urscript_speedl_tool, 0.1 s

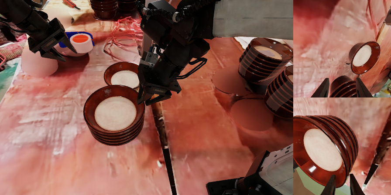R 14 322 249, -41 90 -12, 88 43 21, 23. L -232 306 413, 38 90 23, 78 -44 44, 43. Camera 465, 5 78 63, 100 -7 0

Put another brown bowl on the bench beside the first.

speedl(in_tool([-0.005, 0.005, 0.001, 0.00, 0.00, 0.00]), a=5) # right
rq_move(219) # right
speedl(in_tool([-0.006, 0.005, -0.003, -0.02, -0.01, -0.02]), a=5) # left
rq_move(138) # left
